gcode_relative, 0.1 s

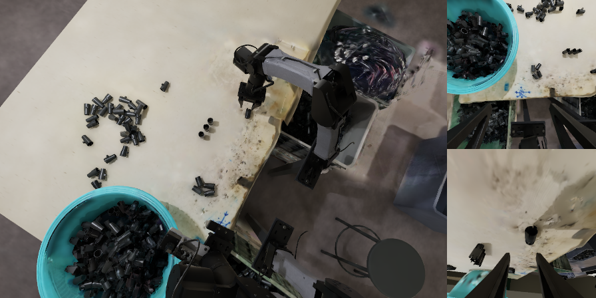R 361 -249 66, -3 30 -95, -96 -28 -6, 42. L 271 228 316, 45 -2 -89, -2 -100 1, 92. Camera 288 80 848, 9 -15 -98, -87 -50 0

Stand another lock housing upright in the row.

T1 G91 G1 X0.2 Y0.3 Z0.1 A0.2 B0.1 C0.0 S41.1
